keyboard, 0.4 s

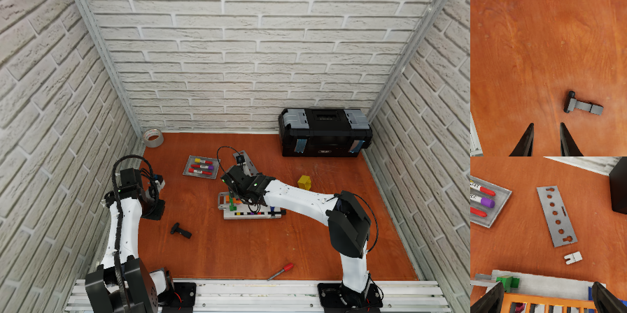R 47 760 483, 1 70 71, 97 -18 16, 86. L -276 769 362, 6 95 31, 98 -1 -18, 25. Camera 895, 1 78 62, 100 -1 0

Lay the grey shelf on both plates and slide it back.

R> d15 f14 w53 k3 q5 j2 x1
